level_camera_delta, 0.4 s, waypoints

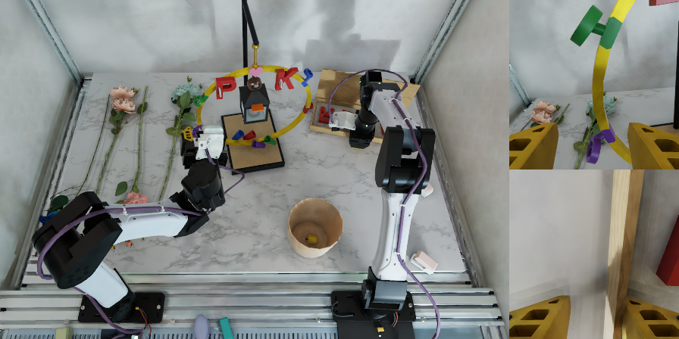R 325 934 652, 2 99 13, 21 -13 97, 31. L -125 716 520, -20 -3 98, 95 22 20, 45. Camera 950, 1 87 50, 100 -1 0

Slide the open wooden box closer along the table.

R521494439496485500499 L500500500500500500499
